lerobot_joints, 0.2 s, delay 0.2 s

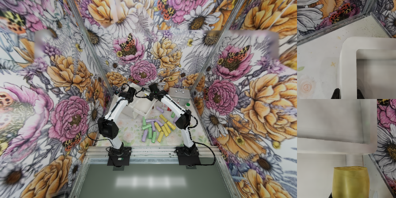R joints 38 125 131 -49 5 -30, 468 49 264, 63 38 -68, 76 -50 42, 25. L joints -17 98 97 -69 -44 -71, 388 309 263, 44 59 -68, 86 -50 12, 17. Camera -128 55 901, 65 -1 -76, -1 -100 1
{"right_j1.pos": 38.3, "right_j2.pos": 125.2, "right_j3.pos": 130.9, "right_j4.pos": -48.6, "right_j5.pos": 4.8, "right_j6.pos": -30.0, "right_grip.pos": 27, "left_j1.pos": -17.0, "left_j2.pos": 97.7, "left_j3.pos": 96.8, "left_j4.pos": -69.1, "left_j5.pos": -44.3, "left_j6.pos": -71.0, "left_grip.pos": 18}

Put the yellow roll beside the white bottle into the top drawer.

{"right_j1.pos": 37.8, "right_j2.pos": 124.4, "right_j3.pos": 117.7, "right_j4.pos": -35.0, "right_j5.pos": 4.1, "right_j6.pos": -30.1, "right_grip.pos": 11, "left_j1.pos": -17.0, "left_j2.pos": 97.7, "left_j3.pos": 96.8, "left_j4.pos": -69.0, "left_j5.pos": -44.3, "left_j6.pos": -71.0, "left_grip.pos": 3}
